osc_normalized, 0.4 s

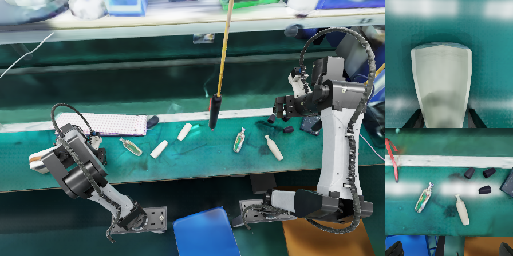R 274 -297 314, 45 -1 -89, 1 -100 1, 93. L 241 433 17, -2 -1 -100, 3 -100 0, 44. Camera -87 49 895, 47 -3 -88, -7 -100 0

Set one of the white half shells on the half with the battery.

[0.000, 0.000, 0.000, 0.000, 0.000, 0.000, -1.00, -0.008, 0.001, -0.007, 0.001, 0.007, 0.000, 0.16]
